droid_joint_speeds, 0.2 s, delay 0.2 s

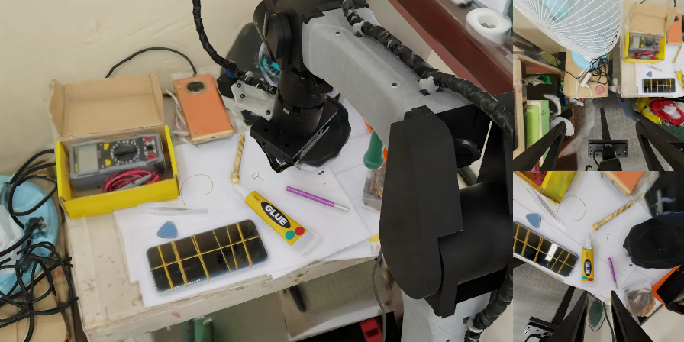R joints 2 108 95 -69 -3 -32, 385 -181 124, 13 5 -99, 56 -83 3, 31. L joints 14 78 97 -83 6 11, 278 250 289, 44 0 -90, 2 -100 1, 93. Camera -40 1 688, 58 -19 -79, -30 -95 1

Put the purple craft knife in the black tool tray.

[-0.09, 0.20, -0.09, 0.18, 0.06, -0.31, 0.67, 0.00, 0.00, 0.00, 0.00, 0.00, 0.00, 0.00]
